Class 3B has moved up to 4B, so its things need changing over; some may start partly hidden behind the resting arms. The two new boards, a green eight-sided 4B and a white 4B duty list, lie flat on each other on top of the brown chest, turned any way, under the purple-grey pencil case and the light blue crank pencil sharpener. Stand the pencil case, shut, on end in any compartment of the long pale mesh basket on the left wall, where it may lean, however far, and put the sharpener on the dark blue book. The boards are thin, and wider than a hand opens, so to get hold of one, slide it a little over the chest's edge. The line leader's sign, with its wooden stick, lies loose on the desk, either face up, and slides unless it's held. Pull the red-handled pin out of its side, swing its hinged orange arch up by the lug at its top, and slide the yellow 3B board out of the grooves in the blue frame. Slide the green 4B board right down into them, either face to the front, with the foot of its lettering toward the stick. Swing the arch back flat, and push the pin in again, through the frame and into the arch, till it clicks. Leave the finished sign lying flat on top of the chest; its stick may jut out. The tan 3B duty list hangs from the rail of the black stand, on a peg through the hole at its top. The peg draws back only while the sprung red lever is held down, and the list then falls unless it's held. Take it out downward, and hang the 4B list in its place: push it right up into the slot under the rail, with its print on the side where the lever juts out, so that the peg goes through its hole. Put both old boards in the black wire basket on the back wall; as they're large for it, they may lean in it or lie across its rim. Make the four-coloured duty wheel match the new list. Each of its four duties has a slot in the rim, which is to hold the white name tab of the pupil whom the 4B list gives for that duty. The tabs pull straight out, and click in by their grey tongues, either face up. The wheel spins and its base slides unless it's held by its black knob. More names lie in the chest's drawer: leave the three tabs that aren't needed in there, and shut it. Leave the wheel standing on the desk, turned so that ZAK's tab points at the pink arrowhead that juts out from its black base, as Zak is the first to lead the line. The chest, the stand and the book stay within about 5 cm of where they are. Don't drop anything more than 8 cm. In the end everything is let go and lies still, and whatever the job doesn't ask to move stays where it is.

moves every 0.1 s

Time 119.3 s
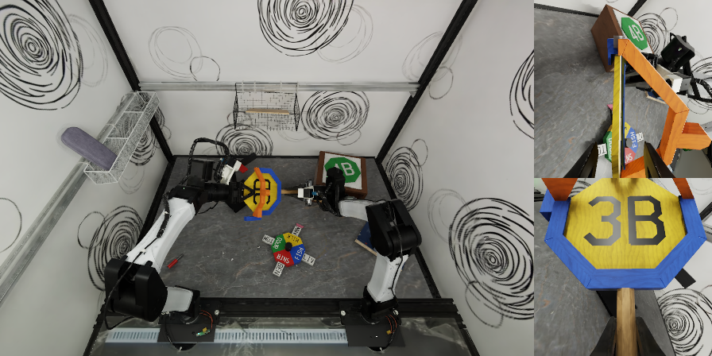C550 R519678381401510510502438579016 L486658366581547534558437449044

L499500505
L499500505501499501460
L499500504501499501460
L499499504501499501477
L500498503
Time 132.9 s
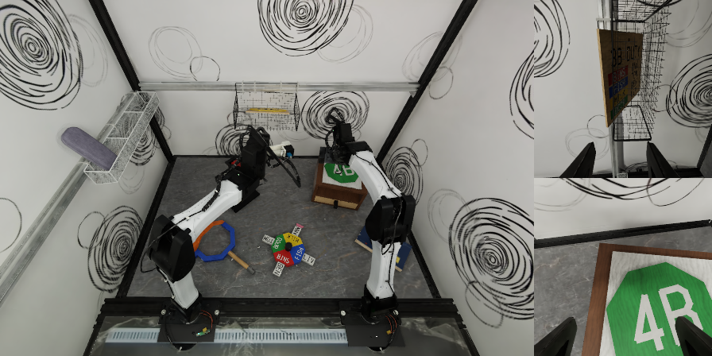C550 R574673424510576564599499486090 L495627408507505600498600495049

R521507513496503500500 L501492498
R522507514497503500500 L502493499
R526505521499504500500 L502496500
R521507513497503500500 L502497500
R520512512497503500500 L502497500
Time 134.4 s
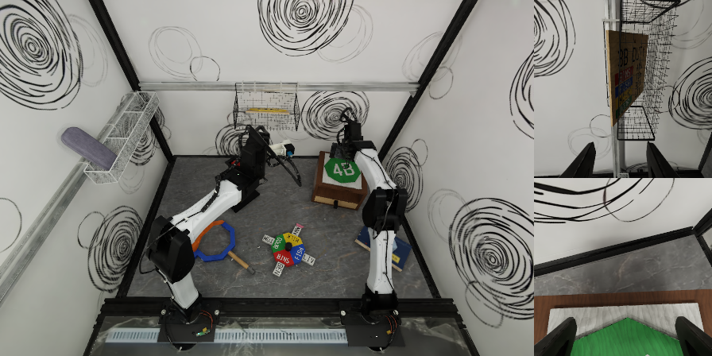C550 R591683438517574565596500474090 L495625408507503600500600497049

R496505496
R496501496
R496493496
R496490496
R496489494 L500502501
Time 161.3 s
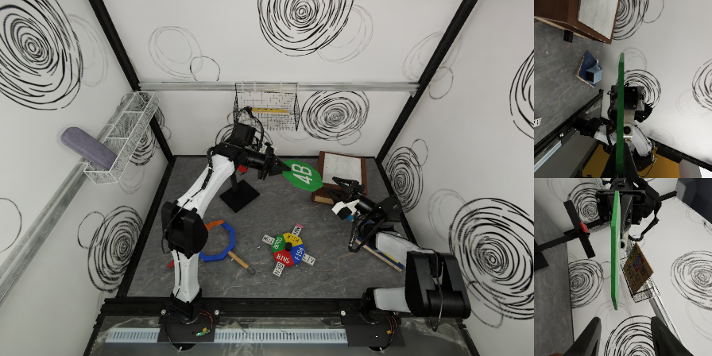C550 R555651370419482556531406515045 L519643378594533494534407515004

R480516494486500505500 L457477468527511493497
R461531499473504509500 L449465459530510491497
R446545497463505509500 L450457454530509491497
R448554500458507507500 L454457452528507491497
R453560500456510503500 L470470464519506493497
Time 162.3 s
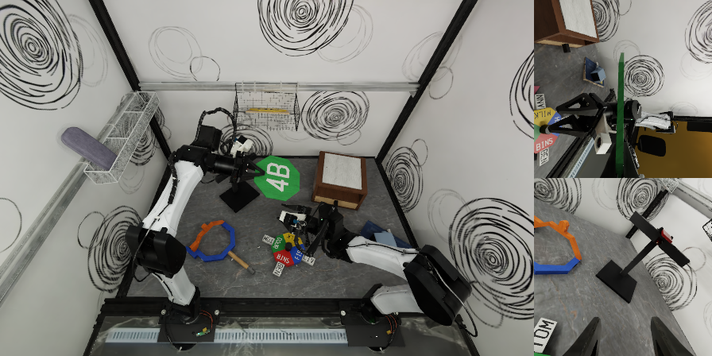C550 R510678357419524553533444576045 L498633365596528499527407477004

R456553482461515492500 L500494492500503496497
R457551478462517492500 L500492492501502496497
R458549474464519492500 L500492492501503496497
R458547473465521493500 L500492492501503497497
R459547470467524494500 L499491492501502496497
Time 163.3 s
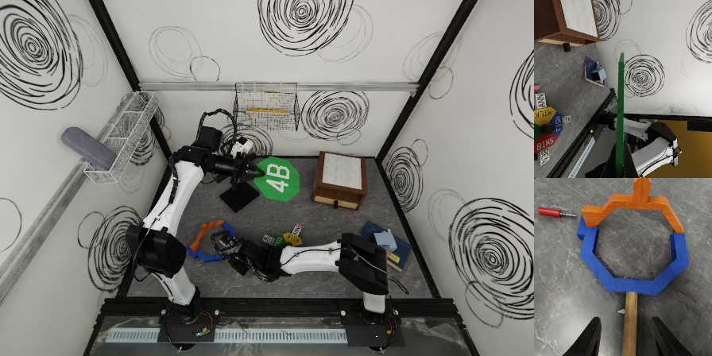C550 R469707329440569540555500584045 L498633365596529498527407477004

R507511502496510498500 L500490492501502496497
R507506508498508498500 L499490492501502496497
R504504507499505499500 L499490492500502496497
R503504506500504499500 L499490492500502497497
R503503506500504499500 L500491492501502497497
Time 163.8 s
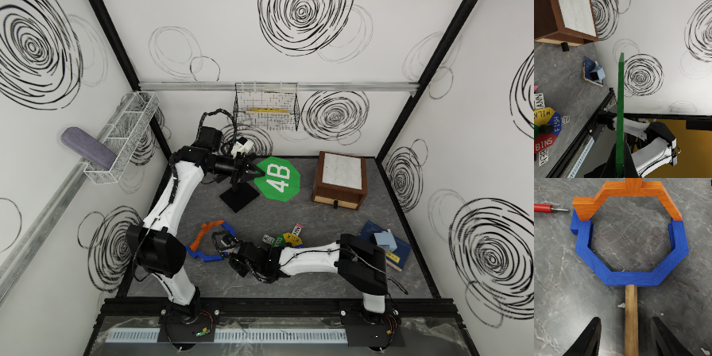C550 R470708329442571541559501581045 L498633365596528498526406477004

R502503506500504499500 L500491492501502497497
R502503506500503499500 L500491493501502497497
R502503506501503499500 L499491493501501497497
R502503506501503499500 L499491493
R502503505501503499500 L499491493
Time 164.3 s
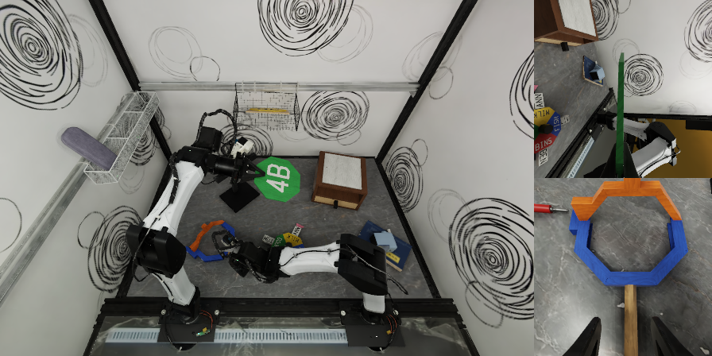C550 R470708329443571541559501580045 L498633365596527497526406477004

R502503505 L500491493
R502503505 L499490493501502498497
R502503505 L499490492501502498497
R502503505 L499490492501502498497
R501503504 L500490494502501497497
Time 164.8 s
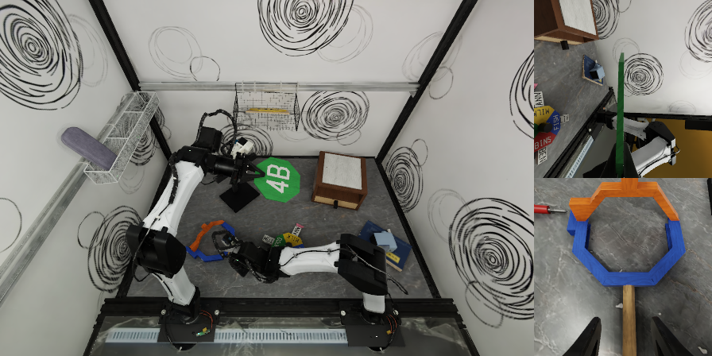C550 R470708330443571542560501580045 L498633364596528497526406478004

R501503503 L500490494502501497497
R501503503 L500490495502501497497
R501503502 L499491494502501498497
R501503502 L499491493501501498497
R500503501 L499491493501501498497
R500503501 L499491493501501498497
R500503501 L499491493501501498497
R500503501 L499491493501501498497
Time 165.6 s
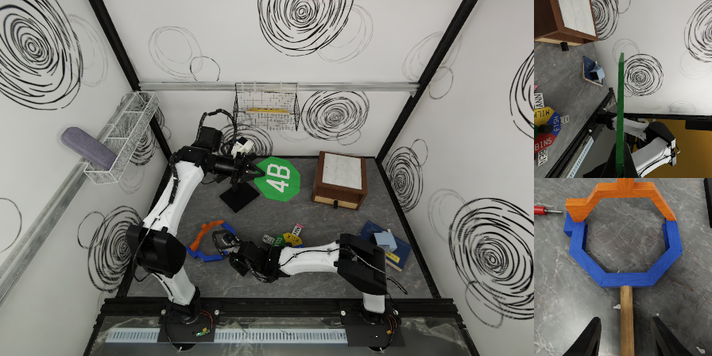C550 R470709330444571543561500579045 L498633365596527497526406477004

R498510502 L499491493
R497517503 L499492494
R496521504 L500495496
R494518504 L500498498
R493513503500500503500
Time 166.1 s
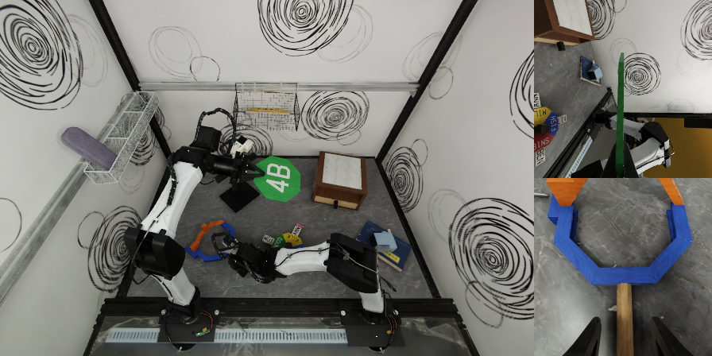C550 R470716331447573543562499579045 L498631363596526497525406476004

R494509502500500504500
R495507502500500504500
R496508501500500503500
R497510500
R498512500
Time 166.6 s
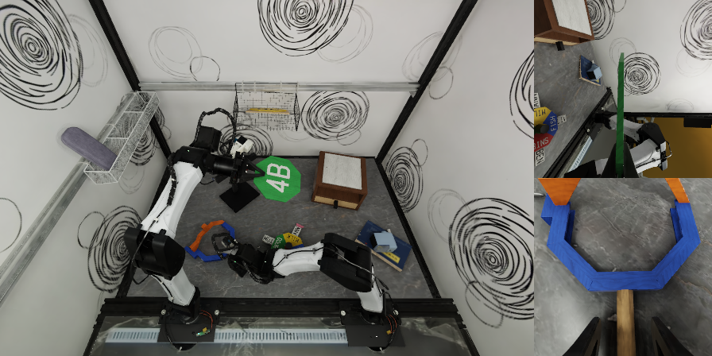C550 R469719332446572543562500578045 L498631363597526497524406476004

R499510500
R499507499
R500504499
R500503499
R501504498
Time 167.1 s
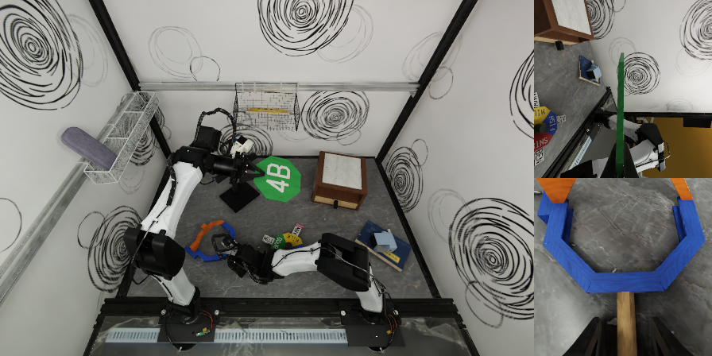C550 R468720333445571543562500578045 L498631363597526497524406476004

R501504498
R501504498
R501504498
R501504498
R501504498
R502505498
R502505498
R502504498
R501502499
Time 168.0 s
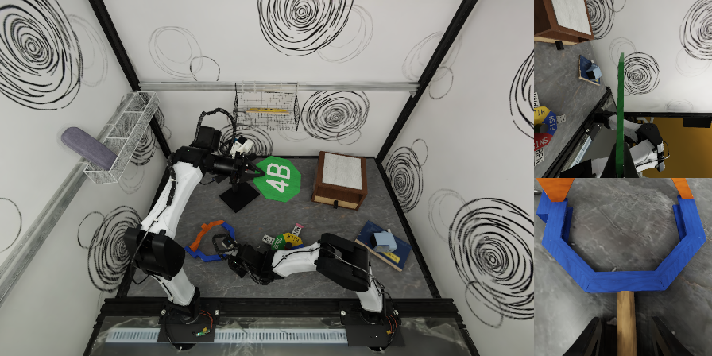C550 R468721333445571544562500578045 L498631363597526497524406476004

R501502498
R501502498
R501502498
R501502498
R501502498
R501502498
R501502499
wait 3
R500501499500499500460
R500501499500499500460
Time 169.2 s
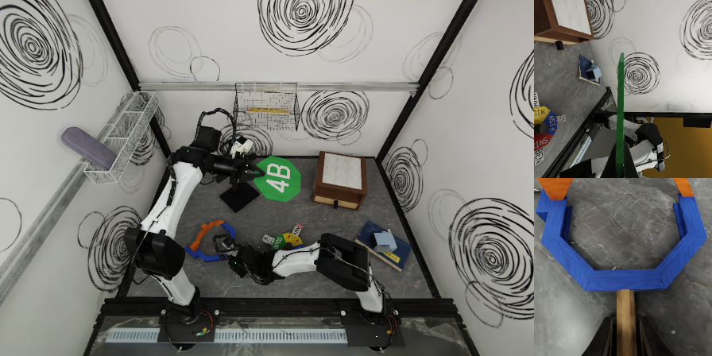C550 R469721332445571543562501578021 L498631363597526497524406476004

R500500499500499500476
R500500499500500500485
R500500499500500500485
R500500499500500500485
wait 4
R498489500500500501490
R496477502501500503490
R495466503502500504490
R493455503502500506490
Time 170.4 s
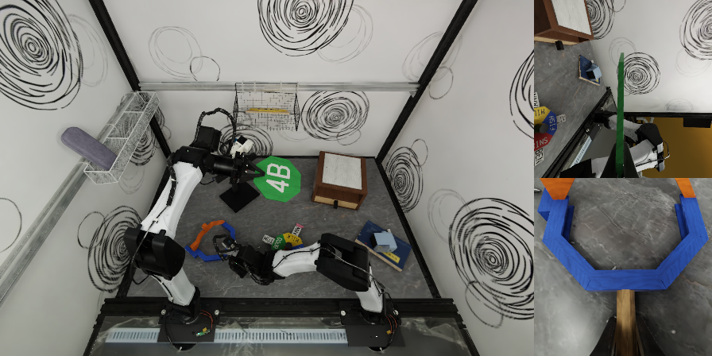C550 R469721332445571543562500578016 L498631363597526497524406476004

R492444505503500508490
R489434507505499510490
R491414516514490519490
R494398523522481526490
R511399530529472527490
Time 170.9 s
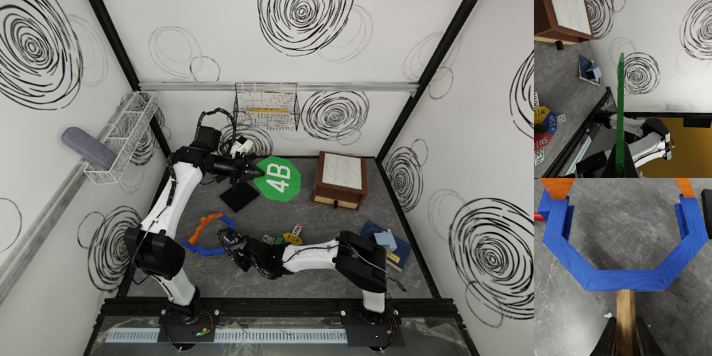C550 R472706336436563543555500583016 L498631363597526497524406476004

R522406531535466526490
R531422531538464521490
R535434528539464518490
R538444527539466515490
R541450526539467514490
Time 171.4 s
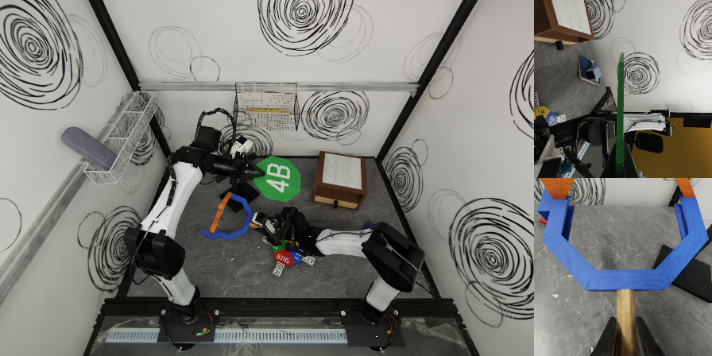C550 R493695354416542535530480593016 L498631363597526497524406476004

R544453526538471513490 L479500490510499499497
R547455525538473512490 L459500480520499499497
R549458522536475511490 L442500473525495499497
R551462520534477510490 L438499471526492500497
R555468520530483508490 L445518478522492507497
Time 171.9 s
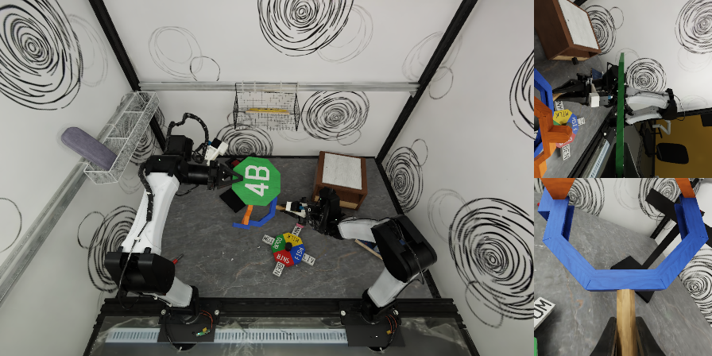C550 R517688370408524530516453587016 L479629356596525512528414458004

R557473523527488506490 L451535488519493514497
R536476513521490504490 L464553503519496520497
R513477503516490503490 L473565513519498526497
R495477495513489503490 L488554513515500522497
R491479494510490503490 L498537513512500516497
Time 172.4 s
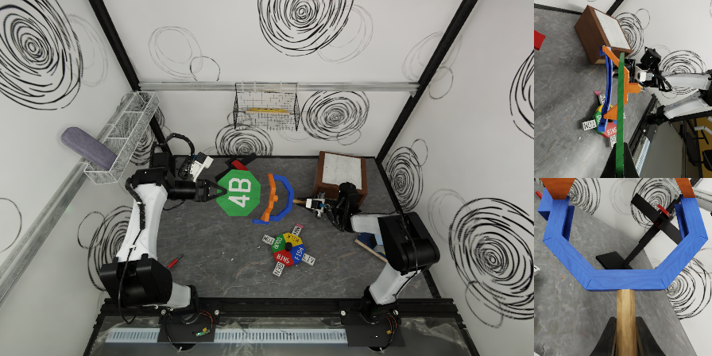C550 R531686375406517530515442580016 L467645356589539524546431444004

R493480497509493502490 L506523511508500510497
R494481498508494502490 L512517510505500506497
R494482499508495502490 L513517509501499504497
R494482499507495502490 L513518509499498504497
R494482499507495502490 L508515508499498503497
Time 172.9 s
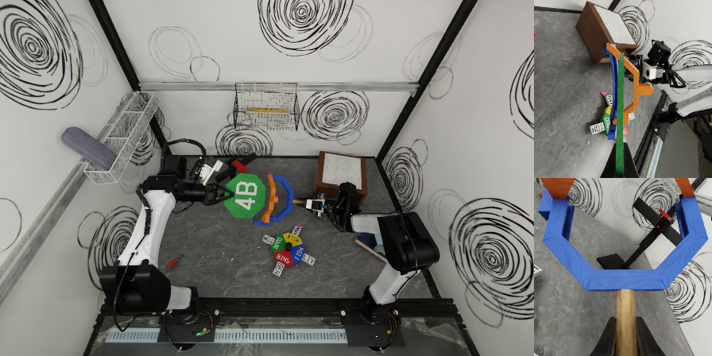C550 R531686375406517529514441580016 L473650357587542524547436439004

R494482499507495502490 L503511508499498503497
R494482499507495502490 L499508507500497503497
R494482499507495502490 L498508505499498503497
R494482499507495502490 L498508504499498502497
R494482500507495502490 L499508503
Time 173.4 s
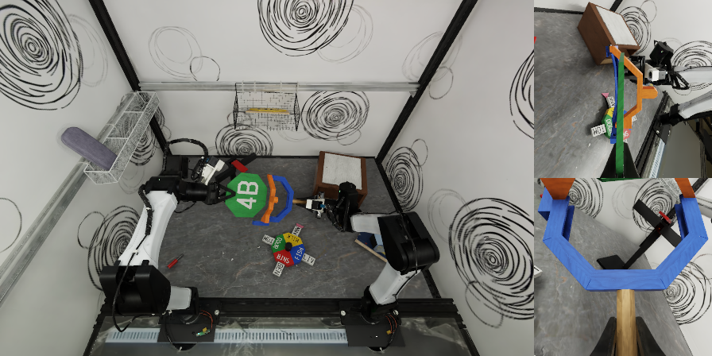C550 R530685375405516527513440579016 L473650358587542525548437439004

R495484500506496501490 L499508503
R498489499504498501490 L499508503
R499494499 L499508502
R499494498 L499508502
R499494498 L499508502
R499495498 L499508502
R499495499 L499508502499499502497
R499495498 L499508502
R499495499 L499507502
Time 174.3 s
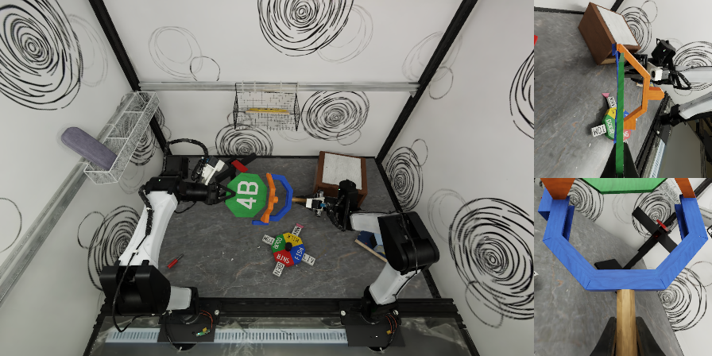C550 R530683375405514526512438577016 L473651359587542525549437440004

R499495498 L499506502
R499495498 L499506502
R500495499 L499506502
R500495499 L499506502
R500495499 L499505502
R500495499 L499504501
R500495499 L500503501
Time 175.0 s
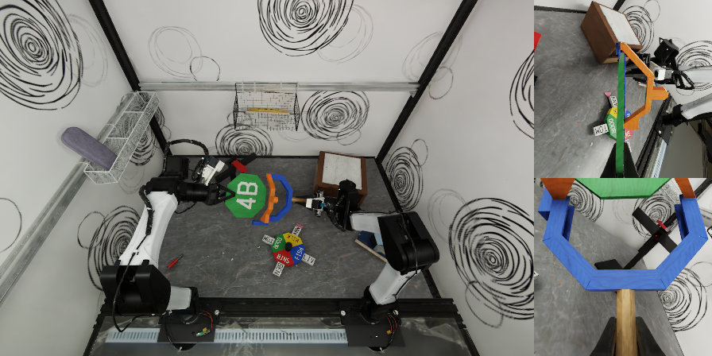C550 R530683375404514526512438577016 L473652359586544526550437440004

R500495499 L500502501
R500495499
R500496499
R500496500
R500496500 L505502503
R500495500 L510503505
R500496500 L514505506500501499497
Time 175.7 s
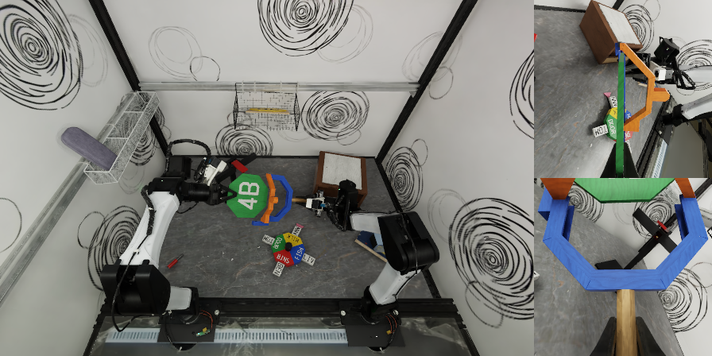C550 R530683375404514526512438577016 L475652359586544525549437440004

R500496500 L515506506
R500495500 L513506507
R500496500 L512505507
R500496500 L511503508
R500495500 L511503507
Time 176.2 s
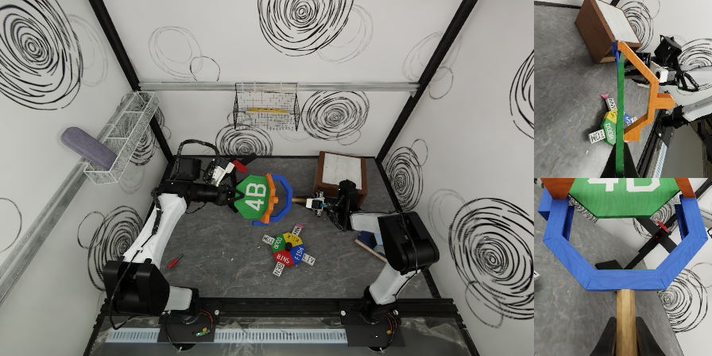C550 R530683375404514525511438577016 L480656360587544524549437440004

R500496500 L510503507
R500496500 L511503505
R500496500 L510501504
R500496501 L508501504
R500496501 L508501504
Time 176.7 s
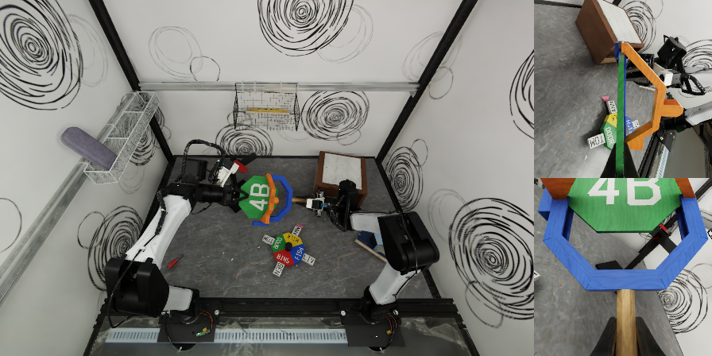C550 R530682375404514525511438577016 L484658362586544525550436441004

R500496501 L509501504
R500496501 L507500504
R500496501 L504499503
R500496501 L502498503
R500496501 L502498502
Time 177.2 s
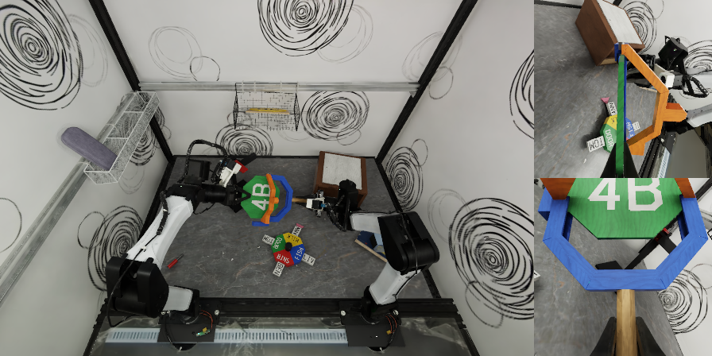C550 R530682375404514525511438577016 L485658362586544525550437441004

R500497501 L502499502
R500497501 L502499502
R500498501 L501499502
hold
hold
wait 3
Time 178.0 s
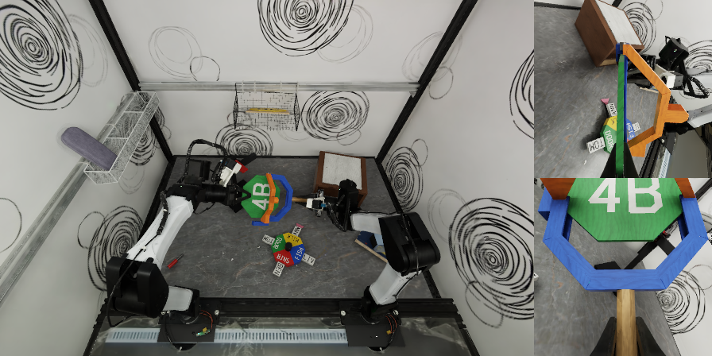C550 R529681375404513525511437577016 L486658362586544526550437440004

hold
hold
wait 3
L507503502
L513505504
L517508505
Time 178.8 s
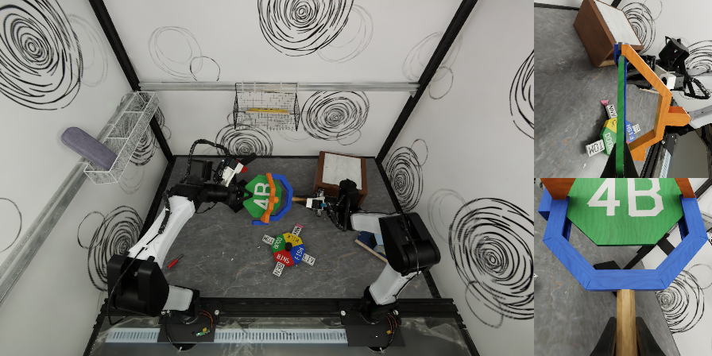C550 R529681375404513526512437576016 L488659363587543525549437440004

L518508506
L512505504
L511504505500500500497
L510504504
L510504504
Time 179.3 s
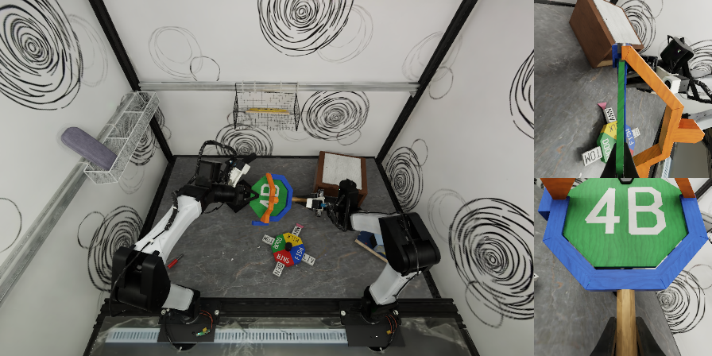C550 R529681375404513525512437577016 L493661364587543524548436440004

L509504503
L509503503
L507503502
L508503502
L508503502
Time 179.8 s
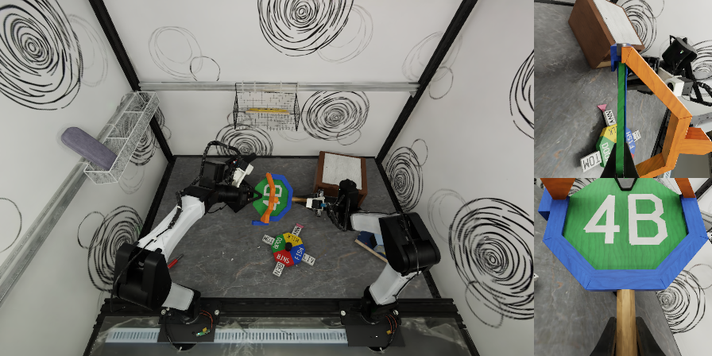C550 R530682375404514526512437577016 L495663365587543524549436440004

L508503502
L507502501
L506502501
L506502500
L505502500
L505502500
L505502500
L505502500
L505502500
L505502500500500500540
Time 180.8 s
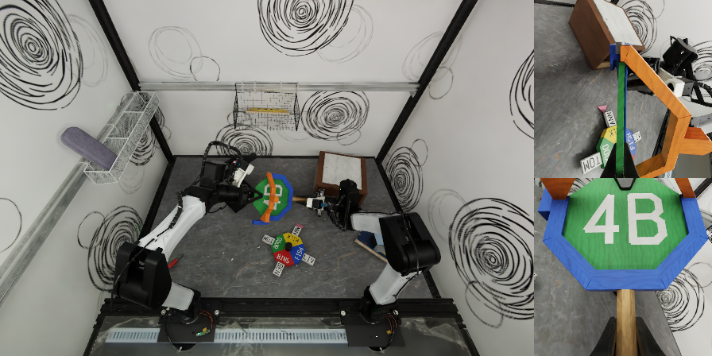C550 R530682375405514526512437577016 L496663366587543524548436440010

L505502500500500500540
L503502501500500501529
R503500502 L498503502
R503500502 L497504502
R503500502 L497503502
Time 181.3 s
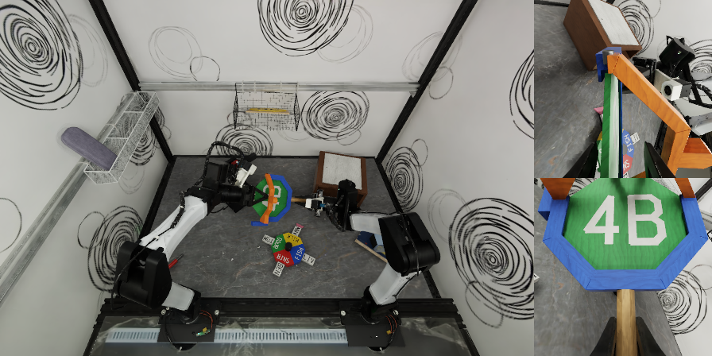C550 R529682374404514525511437577016 L498663365588542523547436439044

R502500501 L497503502
R503500501 L497503502
R502500501 L497503502
R503500502 L497503502
R503500502 L484499496498499502500
R503500502 L472496490497499502500
R502500501 L464487488
R502499501 L460475487502500500500
R513511490484505499490 L475473487504502499500
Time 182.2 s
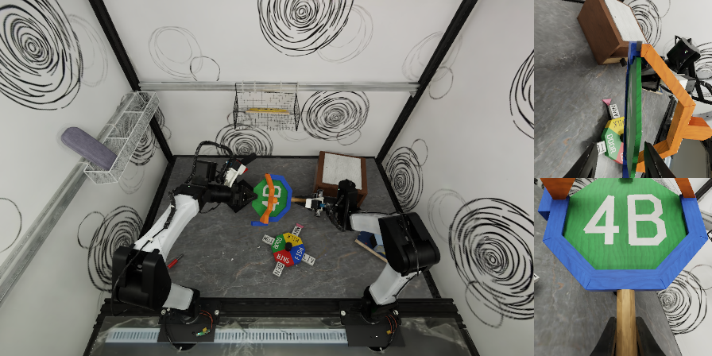C550 R529682374404514525511438577016 L487662365586545525551435443045

R524522479468509498490 L488479487504503499500
R521527464455512497490 L497488488502504499500
R515530456448515496490 L499491491501503499500
R498530450446516494490 L499490493502502499500
R487530445445517492490 L499490494502502499500
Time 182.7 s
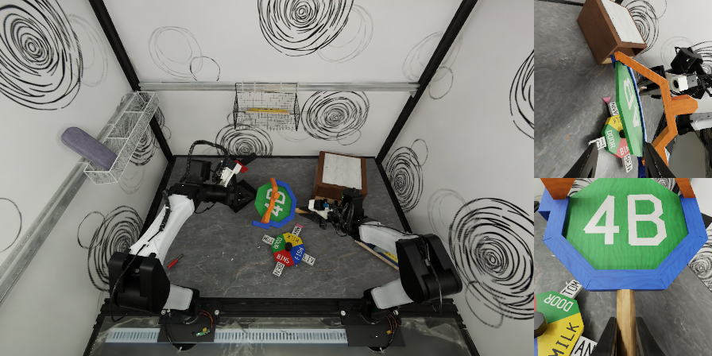C550 R531685360408529527521477595016 L486660363586545525550435442045

R477530443448517489490 L499490495502502499500
R476529444451519487490 L499490495503502499500
R472527452459523484490 L499489495503502499500
R470525459466525481490 L499489495503502499500
R461522470477525480490 L499489495
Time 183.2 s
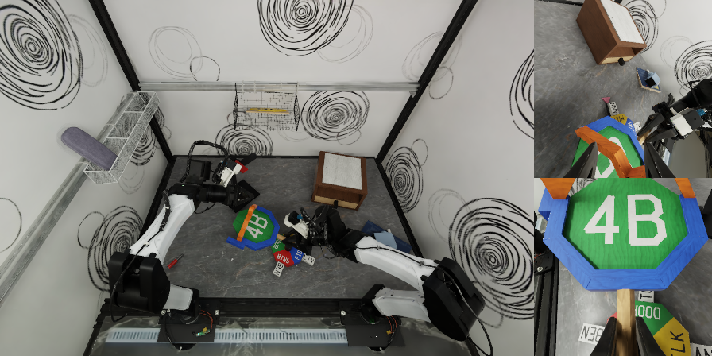C550 R514691335418555517532520593016 L486660363586545524550436442045

R453513483487525480490 L499490495
R445512498497524483490 L488502493491492506500
R442517508502523484490 L477514490480482513500
R444525517507522486490 L469520488474475517500
R445529521510520489490 L465521487472471519500
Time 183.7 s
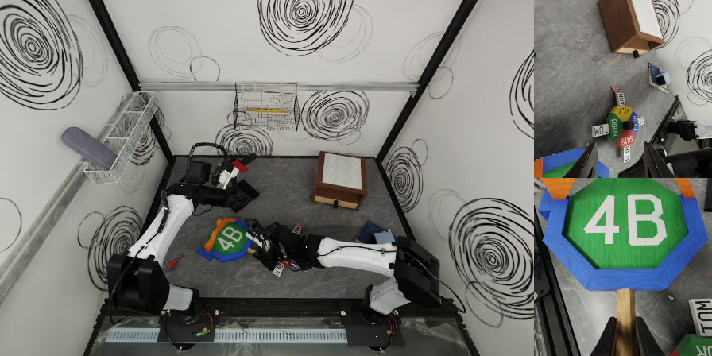C550 R488698326435573523549516586016 L481665361578557527563433460045

R447534523512517491490 L463522486472470519500
R447537523513514494490 L461523486471469519500
R460534523512511498490 L460525485471468519500
R472530522511509501490 L460525484472467519500
R487524520509508503490 L460526483472466518500
